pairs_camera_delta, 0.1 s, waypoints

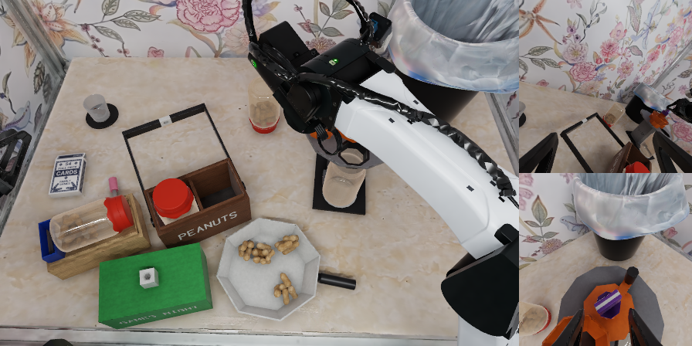R 158 -132 585, 55 -30 78, 76 57 -31, 44. L -374 -52 562, 53 -77 36, 68 12 -73, 92. Camera 710, -2 -51 -86

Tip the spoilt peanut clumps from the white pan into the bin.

R: position x=-9 y=+10 z=-16 rotation rx=-1.6 ry=-0.1 rz=-3.0 grip=+1 | L: position x=+0 y=+0 z=+0 rotation rx=+0.0 ry=-0.7 rz=+0.0 grip=-1
